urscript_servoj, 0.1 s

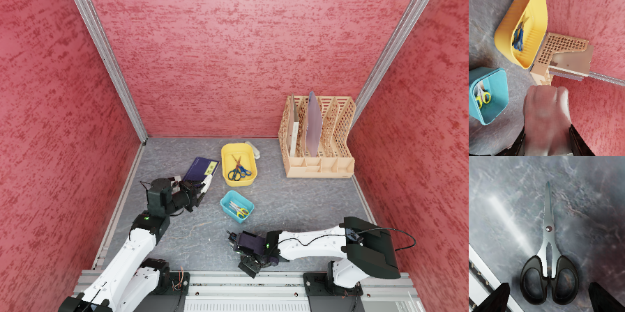R joints 76 93 46 -29 5 17, 87 -15 19, 14 21 -97, 85 -53 0, 77. L joints -11 50 29 -1 32 -90, 279 160 217, 67 -67 -32, 36 -8 93, 37. Camera -125 58 885, 64 -1 -77, 0 -100 2
servoj([1.3245, 1.6243, 0.8057, -0.5076, 0.0802, 0.2995]) # right
rq_move(43) # right
servoj([-0.1989, 0.8662, 0.5056, -0.0118, 0.5503, -1.5623]) # left
rq_move(154) # left

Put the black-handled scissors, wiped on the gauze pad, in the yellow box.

servoj([1.3208, 1.6357, 0.8062, -0.5069, 0.0747, 0.3062]) # right
rq_move(44) # right
rq_move(255) # left
